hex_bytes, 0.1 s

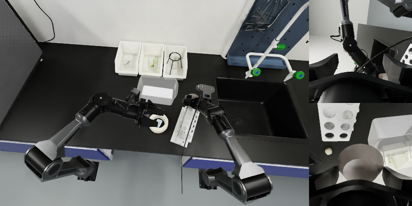R 217 717 432, -11 69 71, -97 -24 7, 80. L 24 572 259, 98 17 -13, -19 98 -9, 85. Camera 922, 2 87 50, 100 -2 0

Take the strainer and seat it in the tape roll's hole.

83087676A7597588221F7800800800800800800000
